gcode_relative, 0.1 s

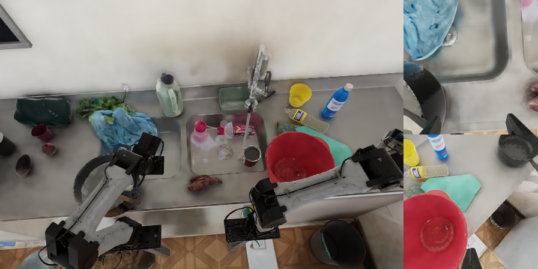R 110 -530 348, 47 -46 -76, -70 -71 0, 0. L 233 141 165, 38 1 -93, -6 -100 -3, 67. Camera -129 -40 988, 51 -2 -86, -7 -100 -2

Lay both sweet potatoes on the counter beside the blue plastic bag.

T2 G91 G1 X-3.0 Y-8.9 Z-3.6 A0.0 B0.4 C-4.2 S73.9
